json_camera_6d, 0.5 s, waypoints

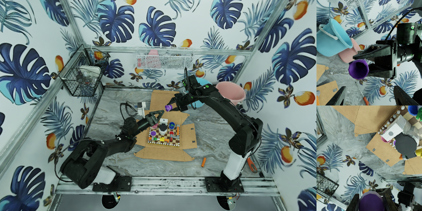R 71 10 776, -68 35 64, 34 93 -15, 34. L 11 43 735, 81 -51 29, 21 -19 -96, 66. Camera 854, 3 -64 -76
{"right": {"position": [0.071, 0.010, 0.776], "rotation": [0.645, -0.112, 0.756, 0.338, 0.929, -0.151], "gripper": 0.034}, "left": {"position": [0.011, 0.043, 0.735], "rotation": [-0.546, -0.836, 0.047, 0.215, -0.194, -0.957], "gripper": 0.066}}

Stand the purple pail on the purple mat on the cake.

{"right": {"position": [0.072, 0.008, 0.773], "rotation": [0.645, -0.119, 0.755, 0.340, 0.929, -0.144], "gripper": 0.029}, "left": {"position": [0.009, 0.047, 0.744], "rotation": [-0.551, -0.834, 0.041, 0.243, -0.208, -0.947], "gripper": 0.067}}
